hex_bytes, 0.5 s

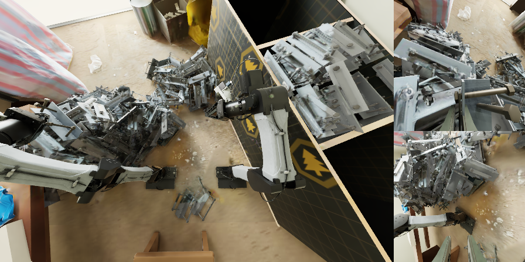R 54 439 185, -78 62 5, 62 77 15, 21. L -530 361 143, -30 69 66, 71 -31 64, 10. Camera 774, 0 97 25, 100 -1 0

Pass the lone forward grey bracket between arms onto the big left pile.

800800800800800800C2C7D97E88408127C07EBFFF
